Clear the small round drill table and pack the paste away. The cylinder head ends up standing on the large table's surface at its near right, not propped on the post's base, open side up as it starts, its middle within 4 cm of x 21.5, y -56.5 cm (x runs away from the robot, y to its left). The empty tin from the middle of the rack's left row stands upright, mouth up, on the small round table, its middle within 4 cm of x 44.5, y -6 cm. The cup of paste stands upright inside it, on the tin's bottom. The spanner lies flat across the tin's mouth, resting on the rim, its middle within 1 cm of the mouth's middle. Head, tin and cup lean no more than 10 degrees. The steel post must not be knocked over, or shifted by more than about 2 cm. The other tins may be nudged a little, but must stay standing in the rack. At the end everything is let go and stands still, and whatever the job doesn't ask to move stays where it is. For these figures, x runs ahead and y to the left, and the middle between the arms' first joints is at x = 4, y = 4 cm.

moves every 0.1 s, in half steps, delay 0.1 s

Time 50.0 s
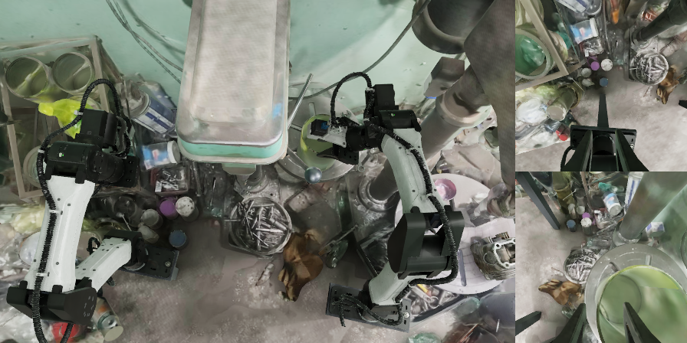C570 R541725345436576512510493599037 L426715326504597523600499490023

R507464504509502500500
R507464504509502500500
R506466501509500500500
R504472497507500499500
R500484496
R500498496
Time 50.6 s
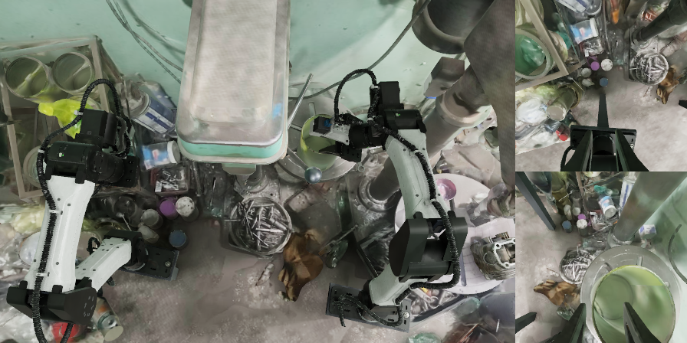C570 R542720346436575516510488599037 L426715326504597523600499490023

R499504497
R500506500
R500506500
R499506502
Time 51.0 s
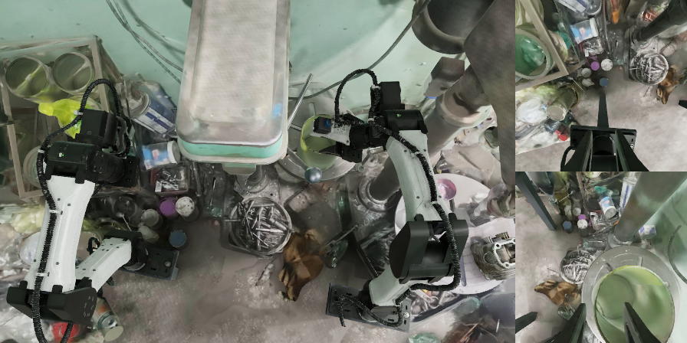C570 R542720345436575516510488599037 L426715326504597523600499490023

R499504502
R499504502
R499504502
R499504502
R499504502
R508502493500502500500
R515500485500506500500
R539498462498516499500
R560498442497528498500
R583502425491550495500
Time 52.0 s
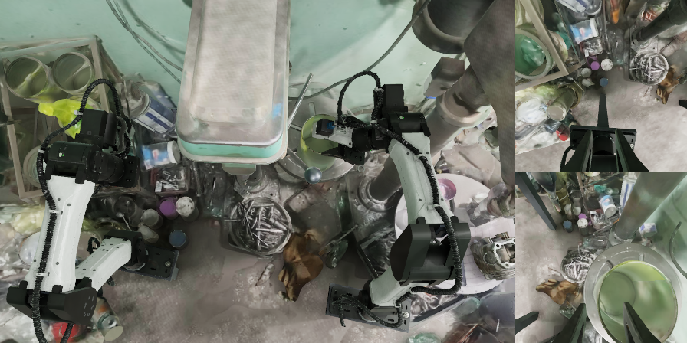C570 R546720341436575517515490598037 L426715326504597523600499490023

R594508422486570492500
R603528425477590487500
R610542433472604484500
R612552450471614486500
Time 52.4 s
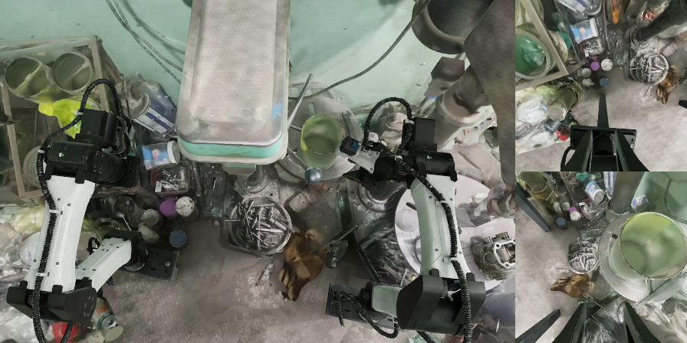C570 R560720325448579532549497587037 L426715326504597523600499490023

R615556461473620487500
R611556486483624490500
R609556506490626492500
R605554526501628494494
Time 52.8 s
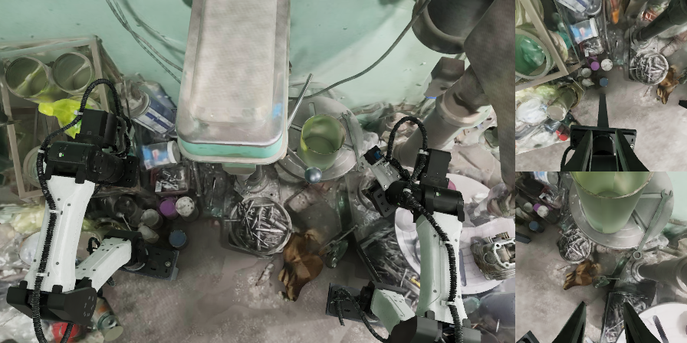C570 R572728317472587542587504550037 L426715326504597523600499490023

R608550537508630493494
R610544545514632492494
R612538546519632490500
R610536545520632488500
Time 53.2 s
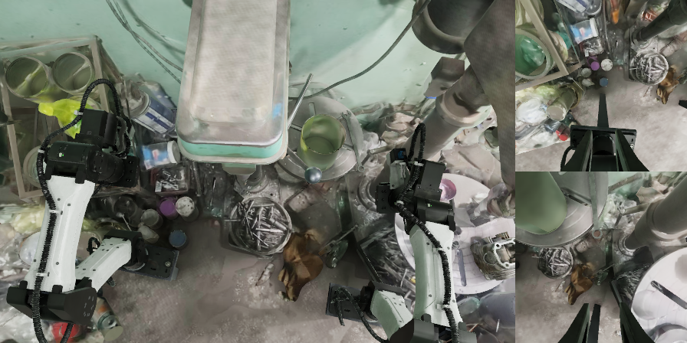C570 R583736320500588548600503494029 L426715326504597523600499490023

R611542539520632488500
R615544527518630487500
R621542517517626486500
R623540504516620484500
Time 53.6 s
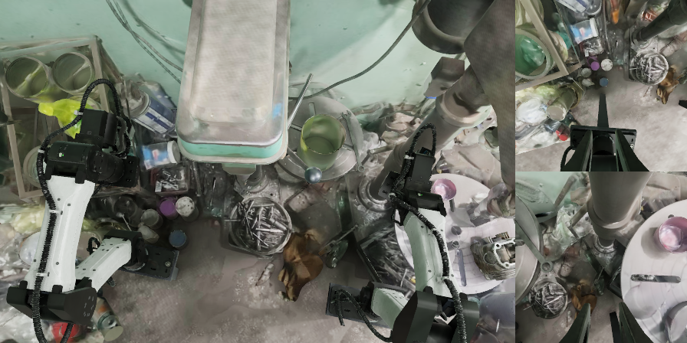C570 R594744324527588539581500442029 L426715326504597523600499490023

R627534497516614484500
R631516499520602481500
R628504505523590479500
R617498503524570477500
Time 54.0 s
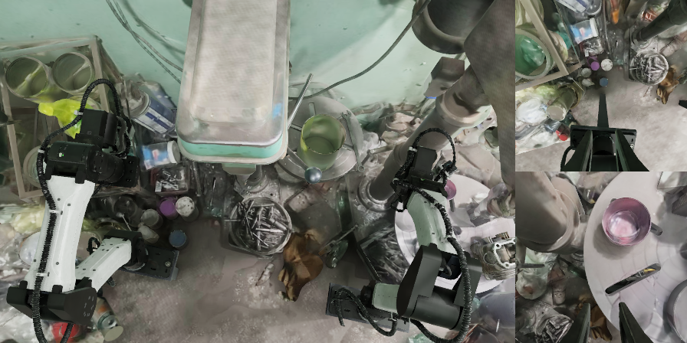C570 R609752323543588521546498411029 L426715326504597523600499490023

R609498501524554477500
R600494501522540478500
R595494502522532478500
R576494503516524479500
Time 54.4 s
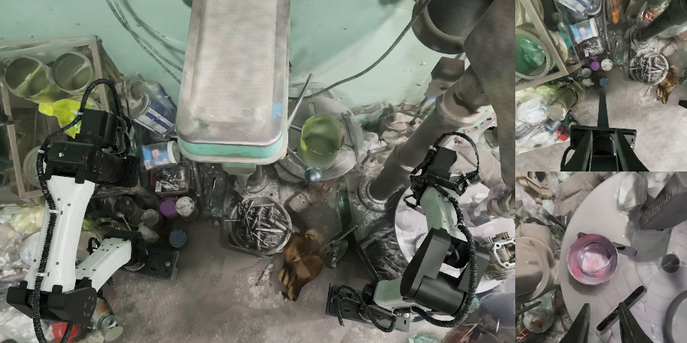C570 R621754323550585517527504404029 L426715326504597523600499490023

R562492504513518480500
R544494504510514483500
R533494502507510483500
R528496499504510484500
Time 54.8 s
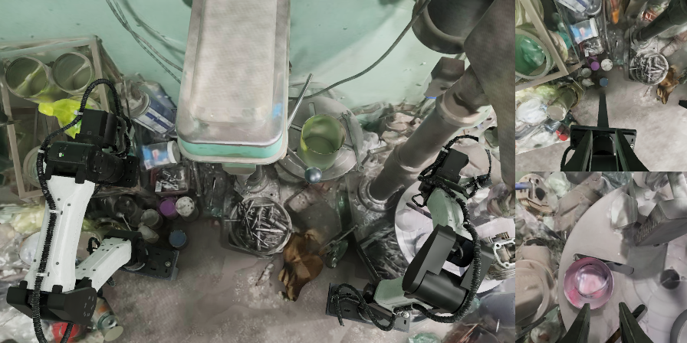C570 R626753324553583520523508403029 L426715326504597523600499490023

R525498496502510485500
R524500495501510487500
R524500495501510487500
R520500493500508488500
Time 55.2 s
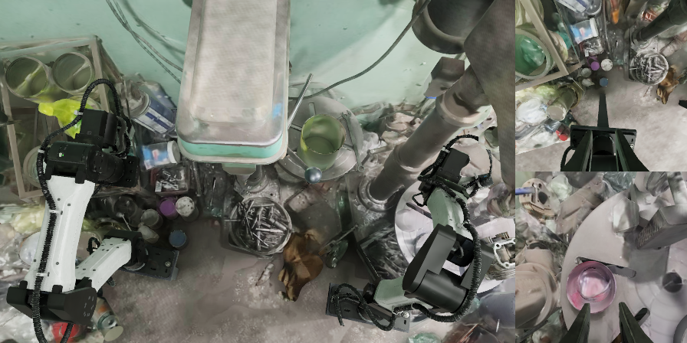C570 R627753325555581520522509403029 L426715326504597523600499490023

R517500491500508491500
R510502490498506495500
R503504490
R498506495
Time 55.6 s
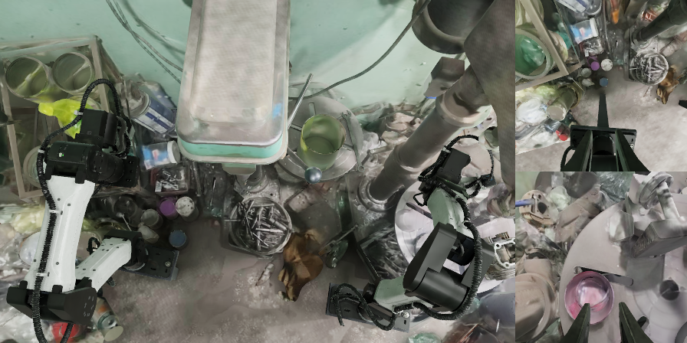C570 R629752324559579519520508402029 L426715326504597523600499490023

R496506495
R497504498
R497502498
hold
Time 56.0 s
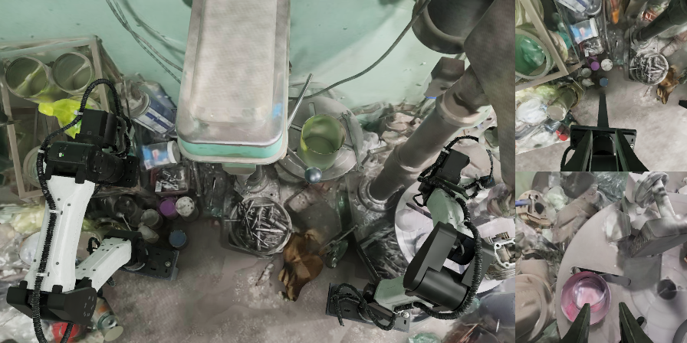C570 R629753324559579518519508402029 L426715326504597523600499490023

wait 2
R503502499
R507504499
R515512497496502503500
R520520497494502503500
R520528502493502505500
R518526508493500505500
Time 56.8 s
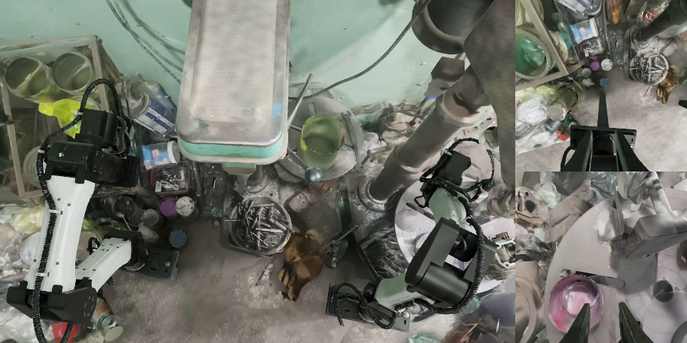C570 R631758321557581512516503401029 L426715326504597523600499490023

R515516515495498504500
R513508521498496503500
R511500522
R508498518
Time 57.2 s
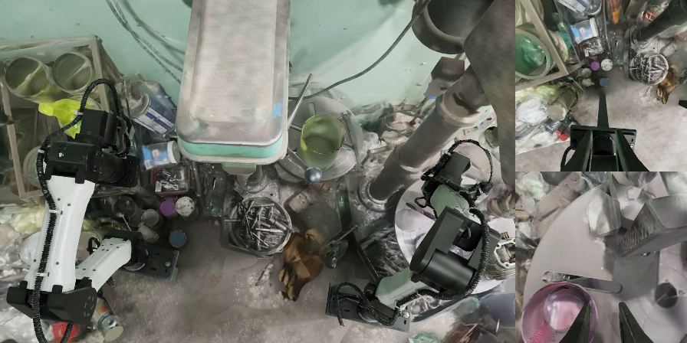C570 R632762320556583508515500401029 L426715326504597523600499490023

R505494519
R506494517
R506494517
R505492516
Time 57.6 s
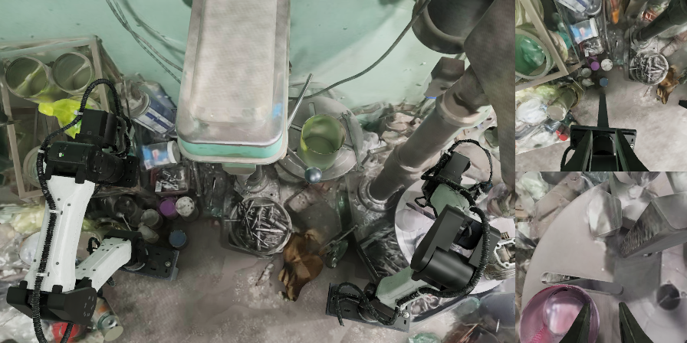C570 R632762321556583508515500401029 L426715326504597523600499490023

R505492516
R505494516
R504494514
R500494512
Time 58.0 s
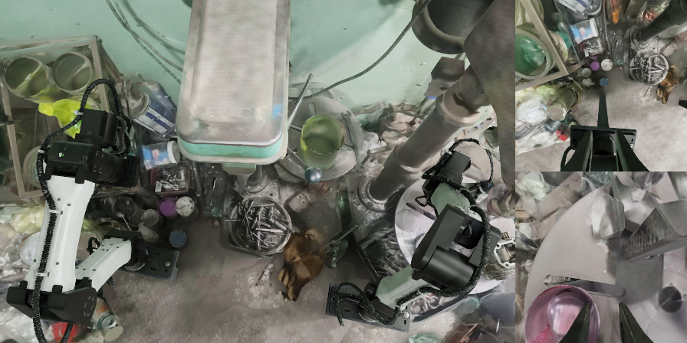C570 R633762321556582509515500401029 L426715326504597523600499490023

R500496509
R499498506
hold
hold
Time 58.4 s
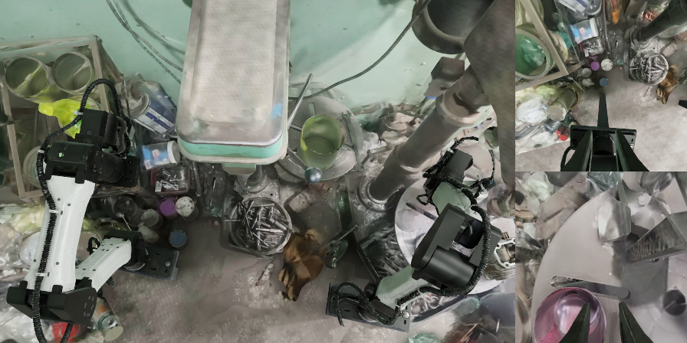C570 R633761323555583510517501401029 L426715326504597523600499490023

hold
hold
R499500497498502499495
R499500497498502499495
R499500497498502499490
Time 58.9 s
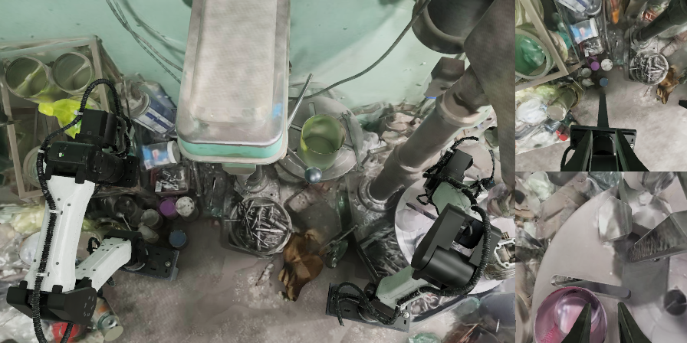C570 R633761323555583510517501401024 L426715326504597523600499490023

R499500497498502499490
R499500497498502499490
R499500497498500499493
R499502497497500501494
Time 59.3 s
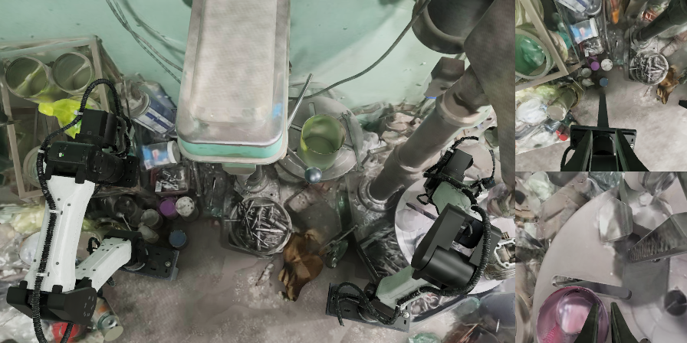C570 R633761323555583510517501401009 L426715326504597523600499490023

R500502496497502501495
R500502496498502499495
R498502495498500499495
R500502496498502499495
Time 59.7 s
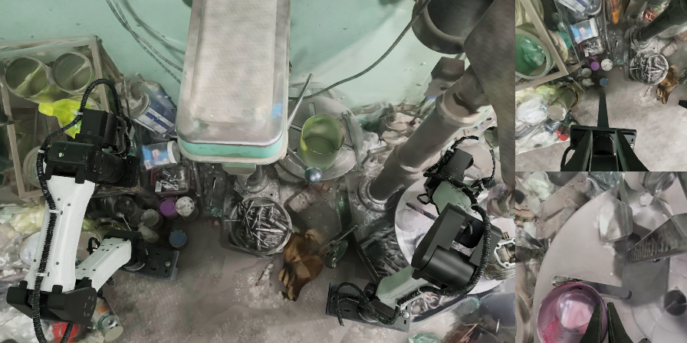C570 R633761323555583510517501401007 L426715326504597523600499490023

R497494496501500498505
R495486497504500497500
R487468499507496495500
R479452500511494492500
R462440499513488493500
R450438500511482492500
R435456494504476497500
R425476486495472502500
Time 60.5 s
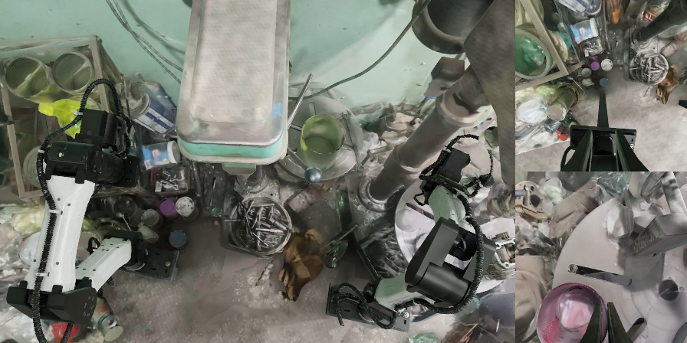C570 R627753324556581518524506403007 L426715326504597523600499490023

R427492475492468502500
R433500468493464501500
R446506457498462499500
R457510458506460497500
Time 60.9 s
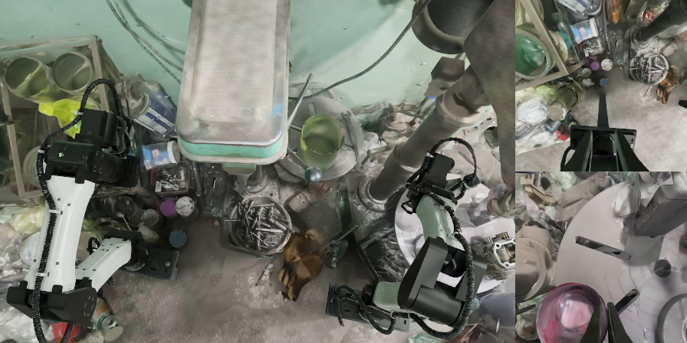C570 R617754318553582520537499407007 L426715326504597523600499490023

R466508467514460496500
R476504482519460495500
R487494499522466494500
R491490511522472494500
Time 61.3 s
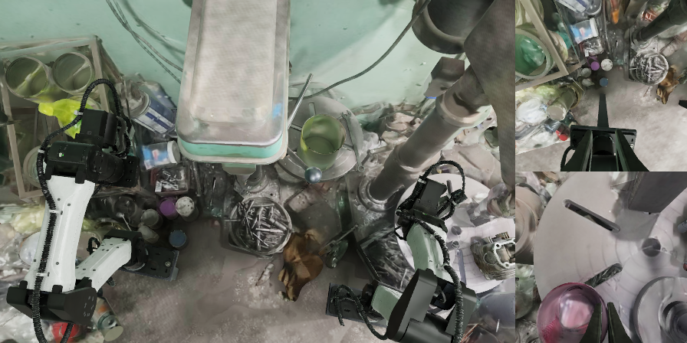C570 R612758308550582527550498414007 L426715326504597523600499490023

R495484522521478496500
R497484526520484497500
R498482524518488496500
R496484523517490498500
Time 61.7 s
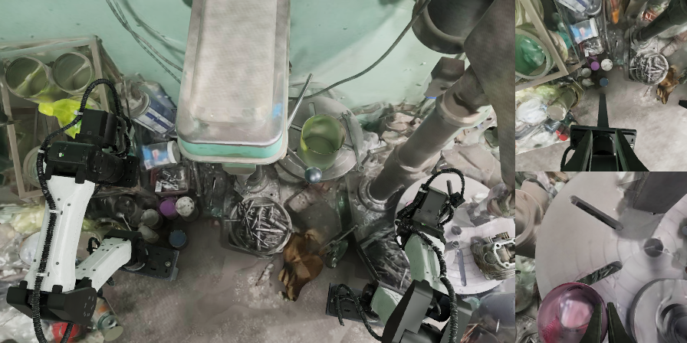C570 R612758308549581532555500416007 L426715326504597523600499490023

R497486521515492497500
R497484521517492498500
R499486518514494499500
R500488516510494499500
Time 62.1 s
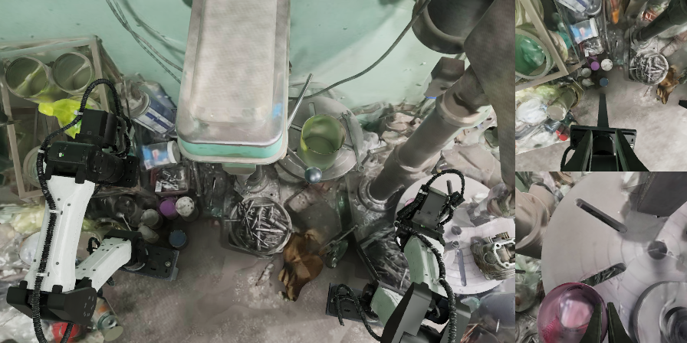C570 R612757309548579537557503418007 L426715326504597523600499490023

R501494510505498498500
R500498504
hold
hold
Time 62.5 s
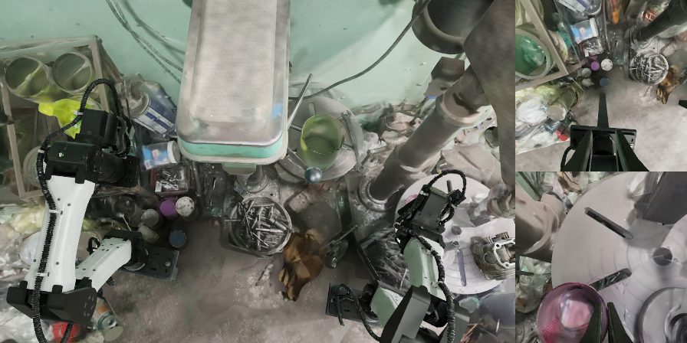C570 R612756311548578540558505419007 L426715326504597523600499490023

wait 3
R500502496
R502502497
R502502497
hold
hold
R499504497
R501508498497500501500
R501516498494500503500
R501522498491500504500
R500528500487500507500
R501528503487500507500
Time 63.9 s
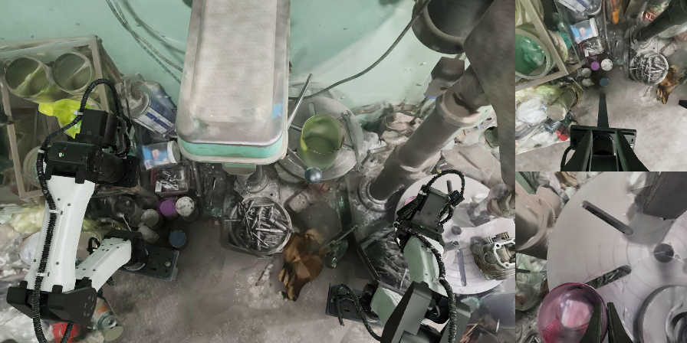C570 R611759309547581536558503419007 L426715326504597523600499490023

R503518506491500504500
R506508510
R504504509
R504504509
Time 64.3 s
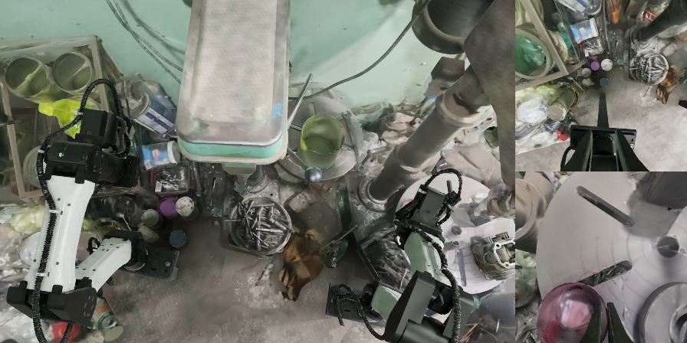C570 R611761309546582533558501419007 L426715326504597523600499490023

R504504509496500503521
R504504509496500503521
R504502509497500501513
R505494512
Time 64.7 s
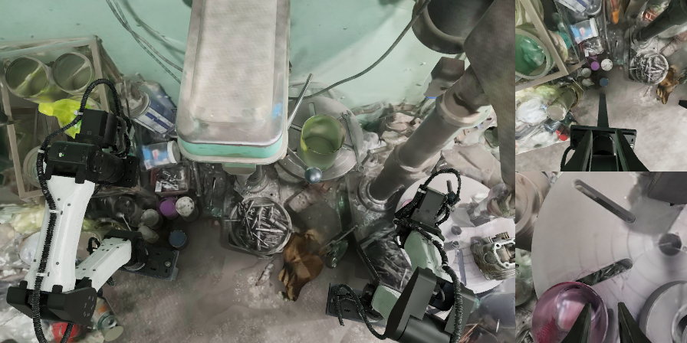C570 R611762309545583532558500419027 L426715326504597523600499490023

R506494510
R504494509
R502488505504500497500
R499484502506500497500
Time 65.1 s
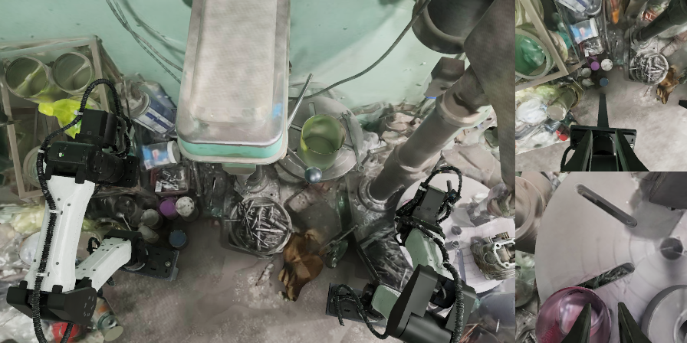C570 R612762310545583532558500419027 L426715326504597523600499490023

R496468500514498496500
R494450499520498493500
R489448496515496497500
R482464488503494506500
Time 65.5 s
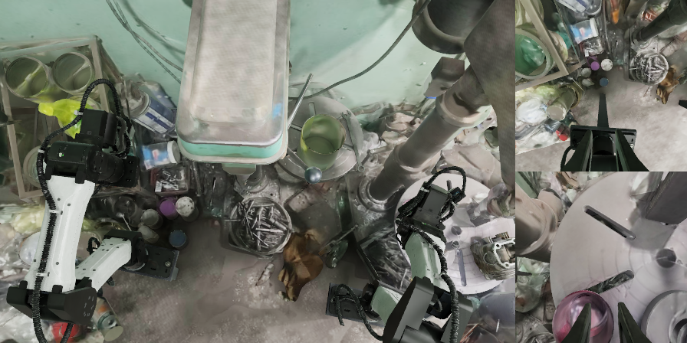C570 R613753313549576542558506419027 L426715326504597523600499490023

R478494478482494520500
R477502483470492529500
R481506485464492537500
R479520477457492545500
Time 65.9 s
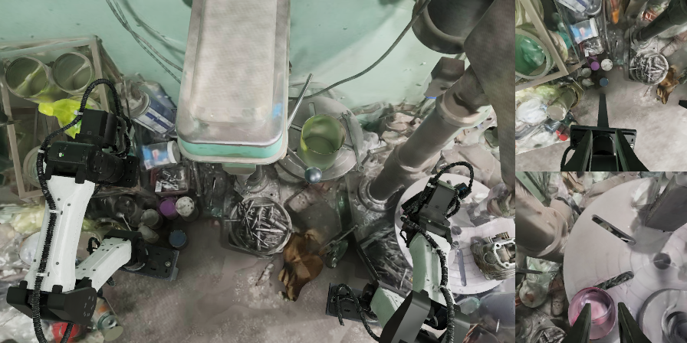C570 R612749314542583537559506419027 L426715326504597523600499490023

R477530467458494547500
R475532463463496546500
R475528463473498540500
R475524468481498535500
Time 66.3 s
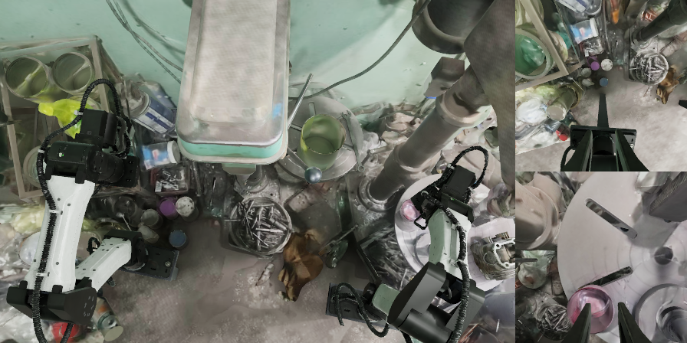C570 R613751313527593524557505418027 L426715326504597523600499490023

R474516472485498526500
R475512479489496519500
R476510482492496514500
R480510482491496511500
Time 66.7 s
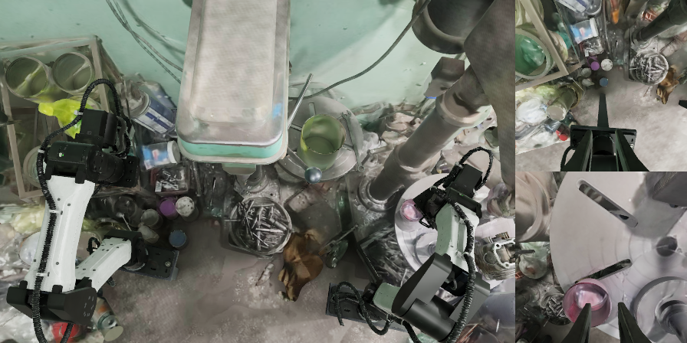C570 R612751311520596521556506418027 L426715326504597523600499490023

R482508483492496510500
R482508483492496510500
R485508485493496508500
R491506491497498505500
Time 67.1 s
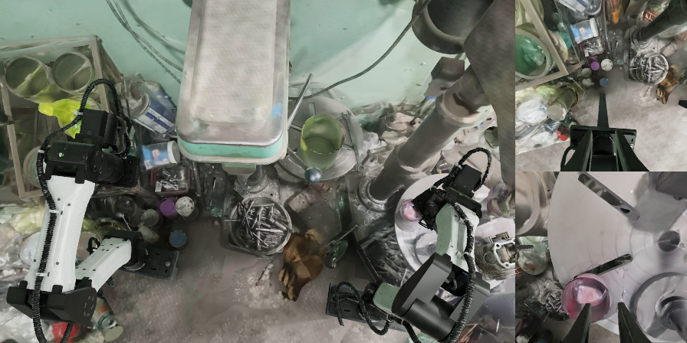C570 R610752310517597519557506418027 L426715326504597523600499490023

R496504495
R497502496
hold
hold
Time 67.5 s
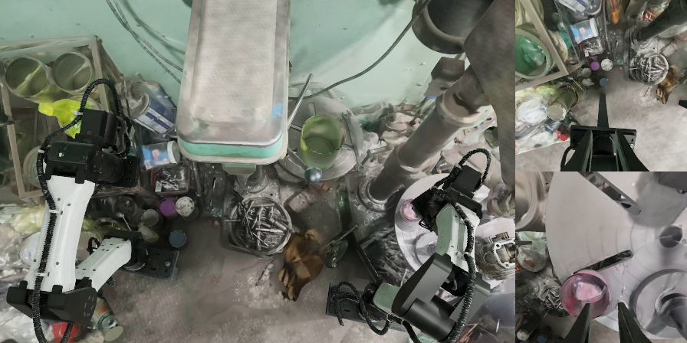C570 R610752309516597519558506419027 L426715326504597523600499490023

R499508497497500501500
R498514495494500503500
R499526490490500506500
R499536490486500508500
R500536491486500508500
R500532496487500507500
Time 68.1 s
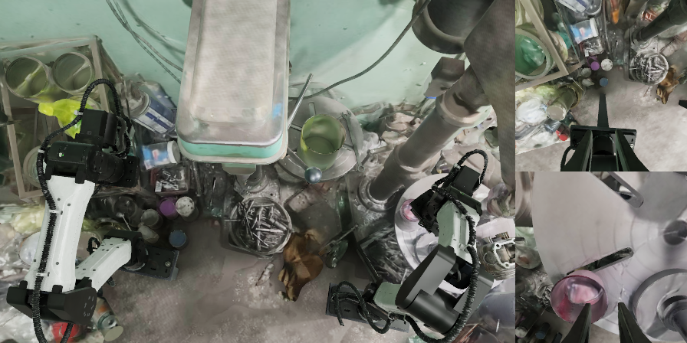C570 R609757308512599512558503418027 L426715326504597523600499490023

R502520501493500505500
R504510505
R504502505
R503498506
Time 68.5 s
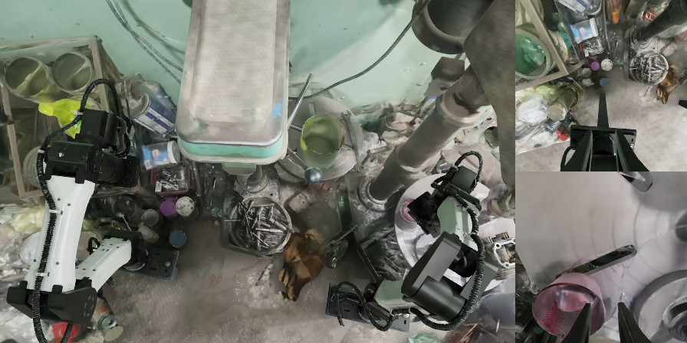C570 R609760307509599508558501418027 L426715326504597523600499490023

R503498506
R505498507
R503498506
R503498506
R504498505
R503498504
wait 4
R500500500498500499495
R500500500498500499495
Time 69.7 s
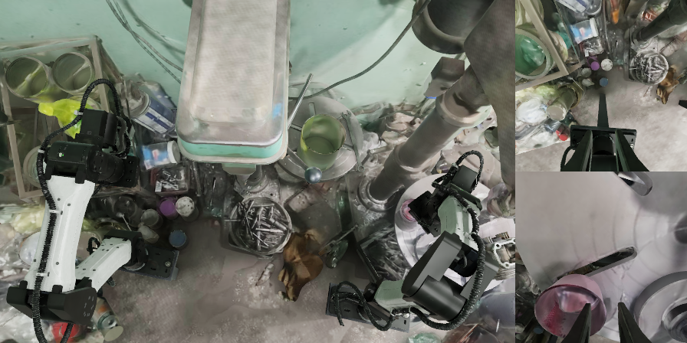C570 R609760307510599509558501418025 L426715326504597523600499490023

R500500500500500500490
R500500500500500500490
R498502499500500500491
R498500499500500500493
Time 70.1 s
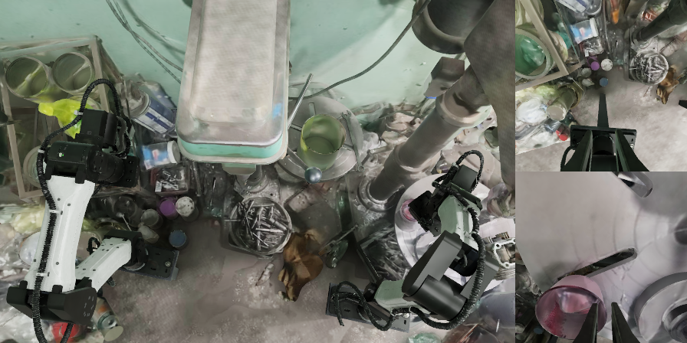C570 R610760307510599509558501418011 L426715326504597523600499490023

R498502499500500500495
R498502499500500500495
R498502499500500500495
hold
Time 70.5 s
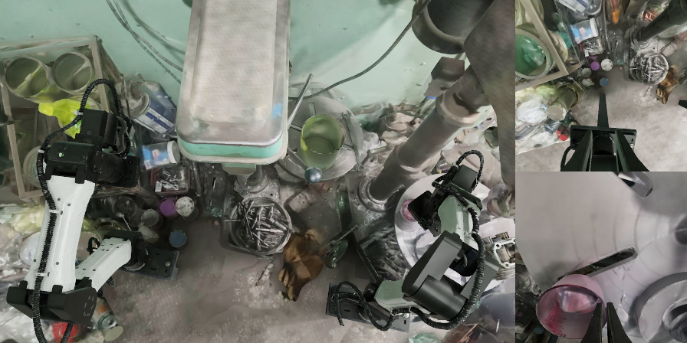C570 R610760307510599509558502418005 L426715326504597523600499490023

hold
R499502497500502500505
R497494498501500498500
R493486501505498496500
R479464504510496494500
R467444507514492492500
R441426511514490496500
R422422509506490501500
R404422508497492510500
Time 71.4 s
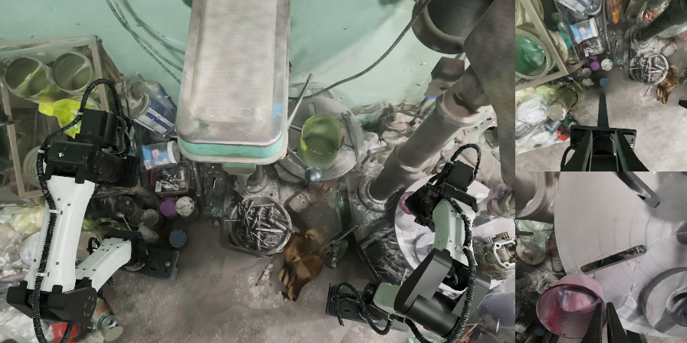C570 R603751311512598517564506423005 L426715326504597523600499490023

R400414515493494512500
R400406515493496512500
R401406509495498513500
R402406499494498515500
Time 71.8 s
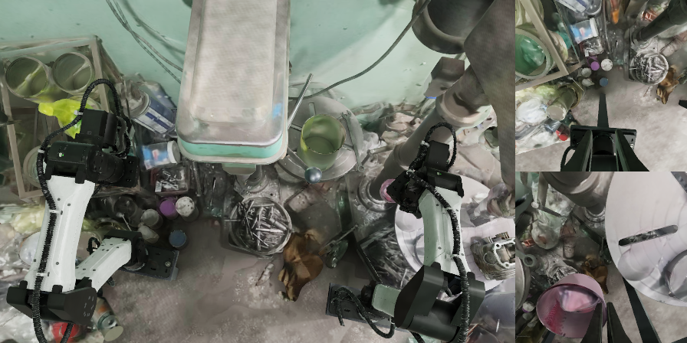C570 R587738317507598518570508429005 L426715326504597523600499490023

R406404492496500516500
R409400491498500515500
R412400490498498515500
R416414499499500513500
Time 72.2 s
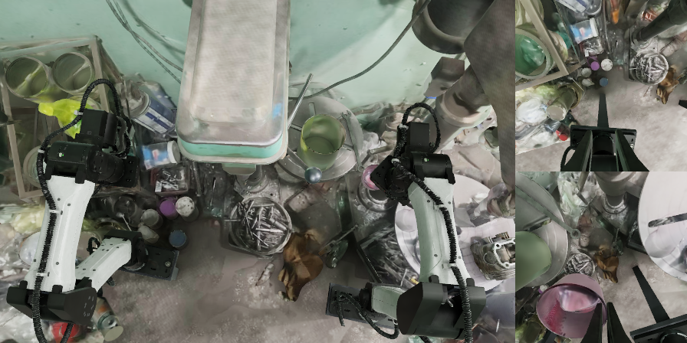C570 R573722320500598521573514433005 L426715326504597523600499490023

R422430509499502513500
R431464530496506511500
R439486548497508510500
R445502566501510507500
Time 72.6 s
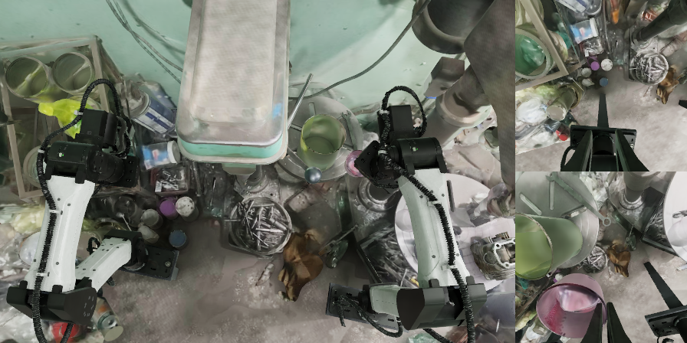C570 R561713326495597523573520435005 L426715326504597523600499490023

R447506578503512506500
R446506589509512505500
R444502601513512505500
R447500599515510506500
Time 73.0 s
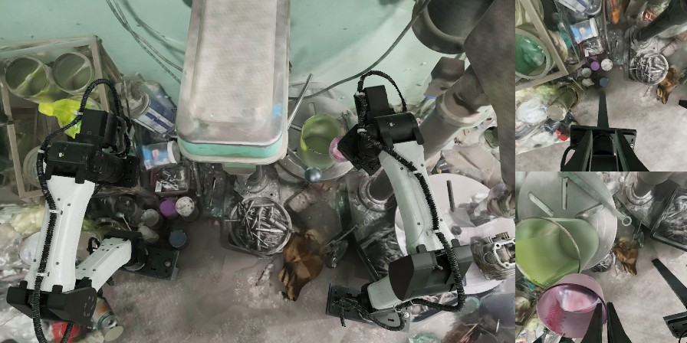C570 R552716337493598521571520433005 L426715326504597523600499490023

R454500596516510504500
R467496576514510503500
R474496559512508502500
R486492538509506500500
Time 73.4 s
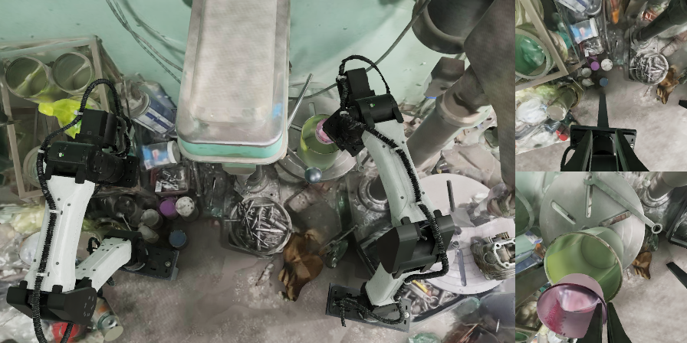C570 R546718348491597524569523431005 L426715326504597523600499490023

R493490526510506499500
R497490519508504498500
R497492517508504498500
R497492517508504498500
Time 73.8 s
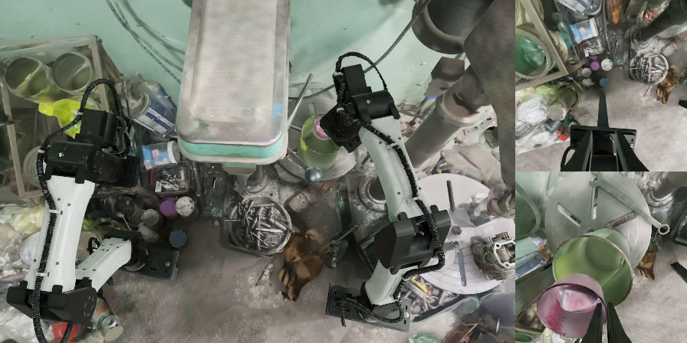C570 R545718350491596525568524431005 L426715326504597523600499490023

R500492516508504498500
R500492516508502498500
R502494513505502498500
R502496508
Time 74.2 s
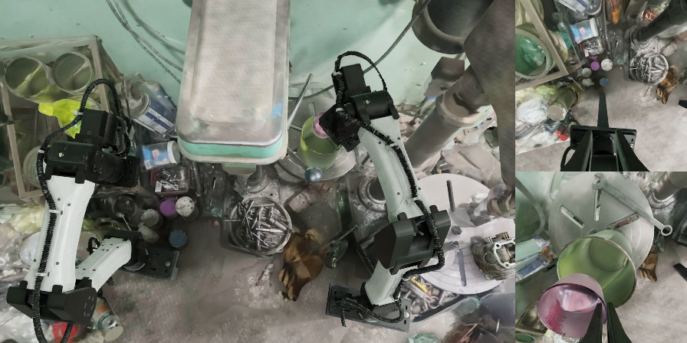C570 R545717351491596528567526431005 L426715326504597523600499490023

R503500504
hold
hold
hold
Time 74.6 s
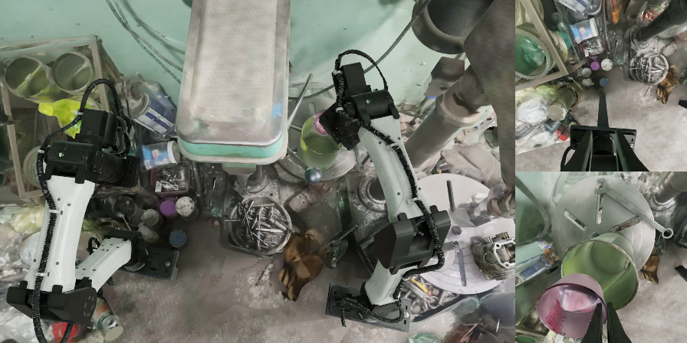C570 R545717352492596528567526430005 L426715326504597523600499490023

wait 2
R500508500497500498500
R500514500
R502532501490500497500
R502544501486500497500
R502560501482500495500
R502568501480498496500
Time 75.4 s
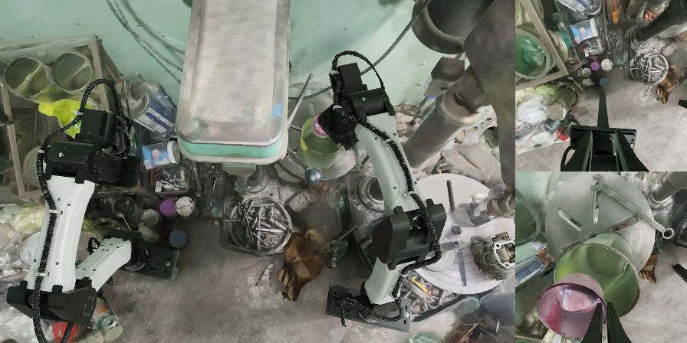C570 R545723353494597523567521429005 L426715326504597523600499490023

R501568498480498496500
R501568498480498496500
R498564499480498496500
R497562498482498495500
